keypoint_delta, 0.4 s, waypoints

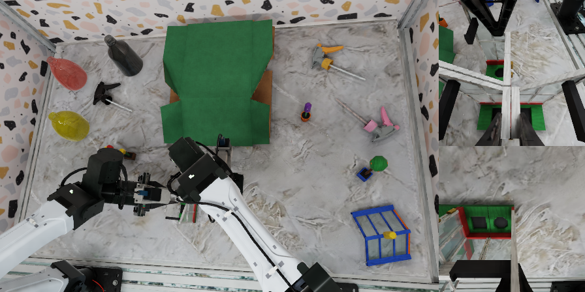R -115 733 94, 0 100 3, 100 1 -8, 5. L -248 744 85, 83 56 -6, -10 4 -99, 18. Camera 844, -17 95 27, 98 17 0

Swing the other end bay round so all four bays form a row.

R496500494504500492495499494 L500502493504493506502496470
